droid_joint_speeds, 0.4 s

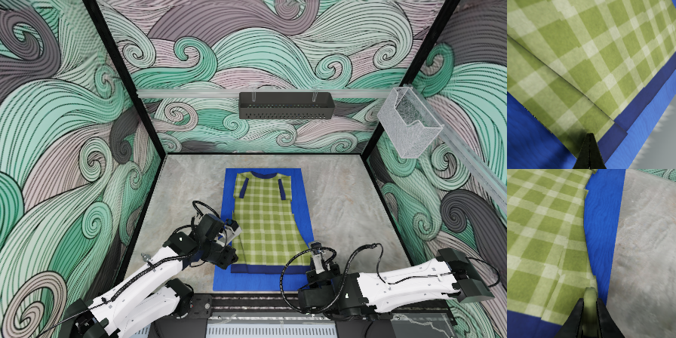R joints 94 60 31 -58 53 74, 123 -150 122, 80 9 -60, 23 -96 16, 12. L joints -35 51 34 -46 26 -13, 126 122 125, 7 -59 -80, -50 -72 48, 0. Camera -135 57 899, 65 0 -76, 0 -100 0

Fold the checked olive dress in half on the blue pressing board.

[-0.03, 0.56, 0.47, -0.51, -0.04, -0.05, 1.00, 0.00, -0.01, -0.01, 0.02, 0.00, 0.00, 1.00]
